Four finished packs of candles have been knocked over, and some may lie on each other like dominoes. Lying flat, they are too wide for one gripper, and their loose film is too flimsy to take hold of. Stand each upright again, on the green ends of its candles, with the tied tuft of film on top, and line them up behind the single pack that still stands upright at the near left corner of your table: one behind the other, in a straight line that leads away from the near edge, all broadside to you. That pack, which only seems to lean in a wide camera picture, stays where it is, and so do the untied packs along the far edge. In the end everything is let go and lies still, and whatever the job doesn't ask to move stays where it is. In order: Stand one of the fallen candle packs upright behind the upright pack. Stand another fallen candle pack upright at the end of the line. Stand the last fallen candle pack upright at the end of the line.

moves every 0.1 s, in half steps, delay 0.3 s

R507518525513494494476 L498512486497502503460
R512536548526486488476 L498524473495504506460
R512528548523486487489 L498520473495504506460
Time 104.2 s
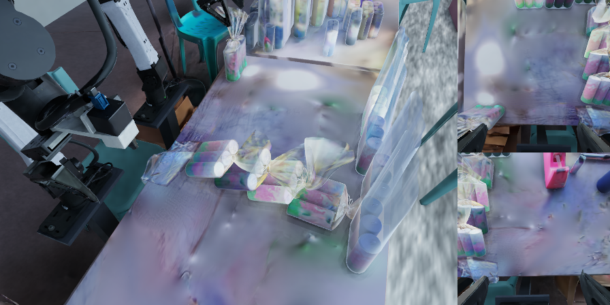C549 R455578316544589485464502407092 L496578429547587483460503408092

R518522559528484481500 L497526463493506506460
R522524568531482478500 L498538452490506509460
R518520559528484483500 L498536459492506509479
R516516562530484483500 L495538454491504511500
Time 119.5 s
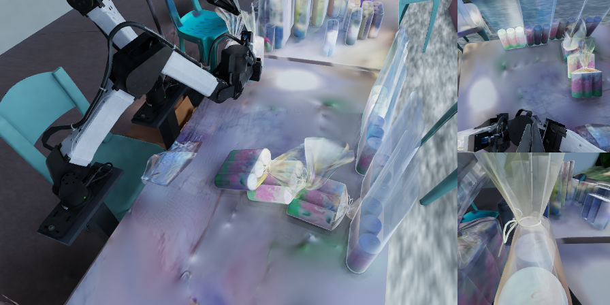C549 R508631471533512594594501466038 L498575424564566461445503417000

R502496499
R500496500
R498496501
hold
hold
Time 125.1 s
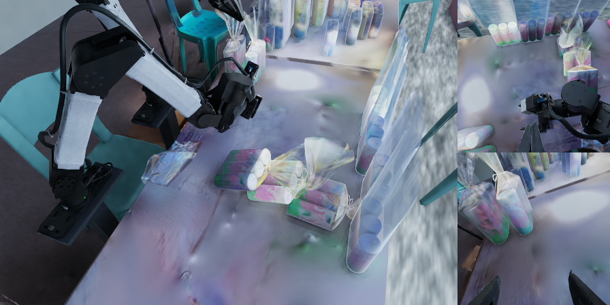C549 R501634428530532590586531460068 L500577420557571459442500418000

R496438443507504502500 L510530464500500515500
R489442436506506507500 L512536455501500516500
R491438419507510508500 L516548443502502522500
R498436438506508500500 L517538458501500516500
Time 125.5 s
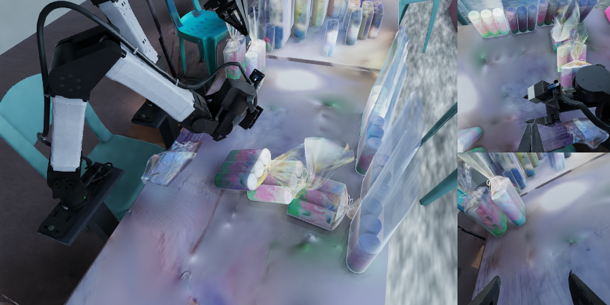C549 R501630417531535588581539456068 L502582414548577458440494420000

R494436439506508500500 L517538458500498515500
R487442435506508505500 L516538449500498513500
R487442420506512507500 L519550438501500516500
R494440439506510498500 L513542452502498514500
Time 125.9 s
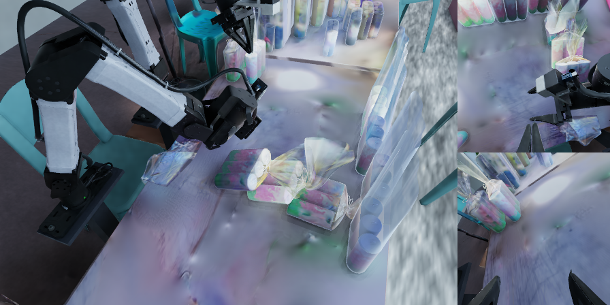C549 R500628405533537587573548452068 L504589407538582458439488421000

R489440441506510498500 L514540456502496512500
R481442437507510502500 L513540452500496508500
R478440421507514504500 L514550444502496512500
R487442441505510496500 L508544458502496512500
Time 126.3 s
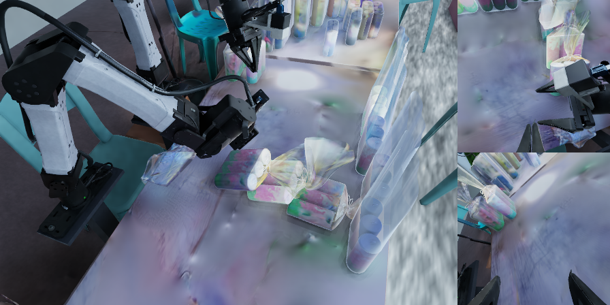C549 R498625394536539585564555447068 L506597399530586459440484422000

R483442444505510496500 L506544465503496511500
R476446440506512500500 L506542465502496508500
R473442423504516501500 L506550458505498509500
R482446445503510495500 L502542470505498509500
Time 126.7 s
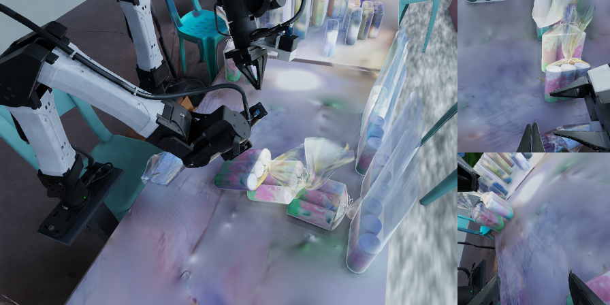C549 R496621383540541582554562443068 L507604392525588460441481421000

R480444447502510491500 L499540477505496509500
R475444443505512494500 L502534479504496505500
R470440428505518496500 L501538477504498505500
R466440427503518497500 L498540480506498507500
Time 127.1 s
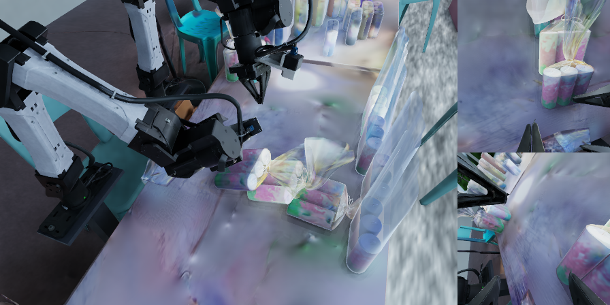C549 R492618372544542579541569440068 L508611387520590462443479421000

R460442430503518497500 L496538487506498507500
R467446437502516493500 L495532489506498507500
R467458437501516496500 L495526491506498505500
R464472442500514500500 L496524493
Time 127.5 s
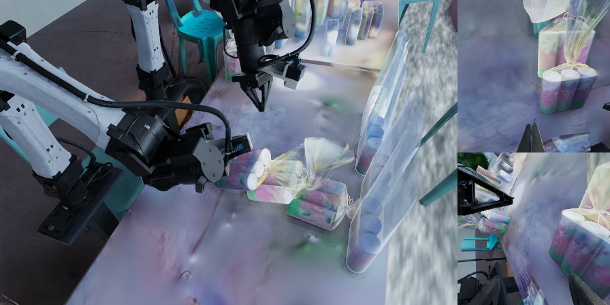C549 R486614360550544575527574439068 L509614384519591463444479420000

R475476457496510495500 L496520493
R494488481494502485500 L493534492
R502500499493498483500 L492550488
R502512506494498487500 L485562490504500505500
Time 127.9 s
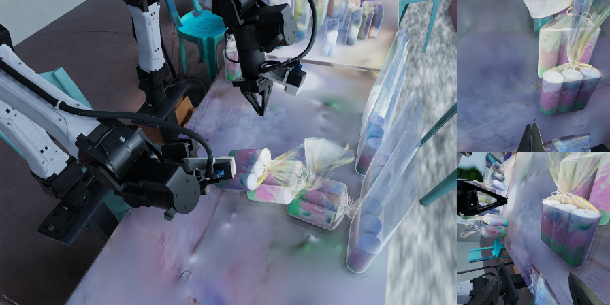C549 R480613349554546571512579440068 L509616383517592465445479419000

R500512508497498490500 L479562494504500507500
R500506508498498492500 L482552495506500507500
R502504508 L482546497506498507500
R502504508 L484544496506498507500
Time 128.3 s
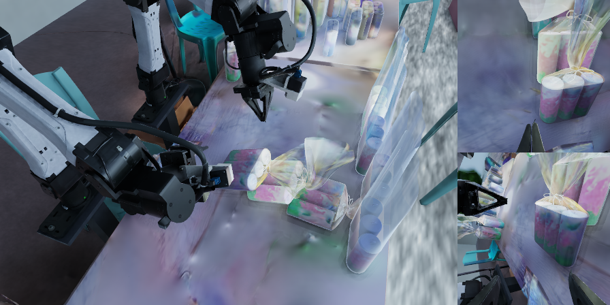C549 R480616348557545569514577438068 L509619381519591463444479420000

R503506510 L485546498504498507500
R503510510 L485546498504500507500
R503510510 L483546499506500507500
R503508510 L485542498506500505500
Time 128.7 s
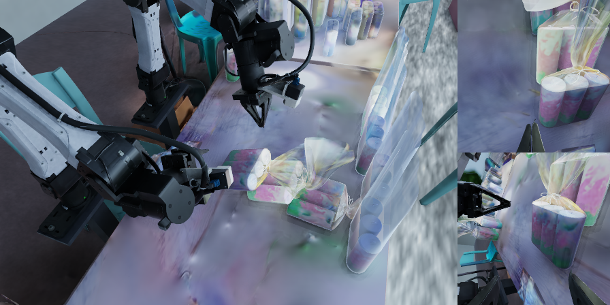C549 R480618348558544568516576437068 L508623380519591463444479420000

R502502508 L485536498506500505500
R502496506 L485530500506500505500
R502494506 L486528502504500505500
R501494504 L486528502504500505500
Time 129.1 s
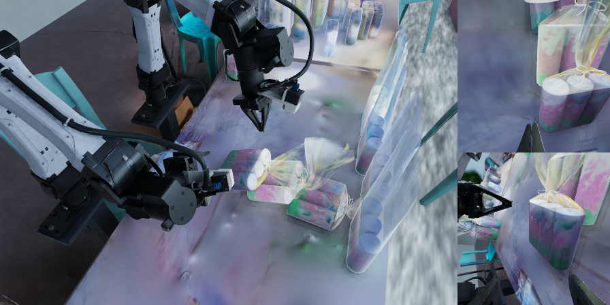C549 R480621349558544569516577438068 L508626379519591463444479420000

R501494504 L486528502504500505500
R501492504 L488520502504500505500
R501492504 L494512500
R503492503 L498506501
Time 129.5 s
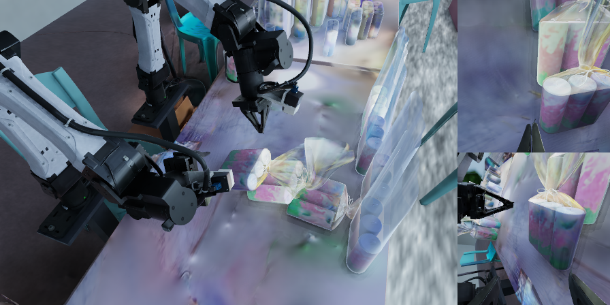C549 R480621349558544569515577438068 L508627380518591464445479419000

R502494501
R500494500
R500494500
R500494500
